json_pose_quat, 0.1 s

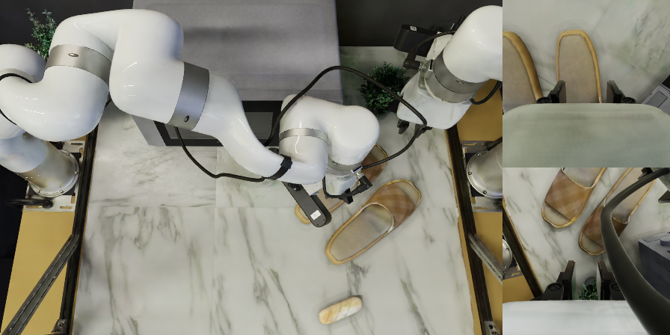R 19 -258 239, 0 0 -100, 26 97 0, 22. L -54 -107 103, 0 0 -100, 83 56 0, 49. Camera -321 50 972, 33 0 -94, 0 -100 0
{"right": {"position": [0.019, -0.258, 0.239], "rotation": [0.001, -0.131, -0.991, -0.001], "gripper": 0.022}, "left": {"position": [-0.054, -0.107, 0.103], "rotation": [0.000, 0.470, 0.883, 0.001], "gripper": 0.049}}

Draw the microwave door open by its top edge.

{"left": {"position": [-0.027, -0.085, 0.159], "rotation": [0.000, 0.527, 0.850, 0.001], "gripper": 0.045}}
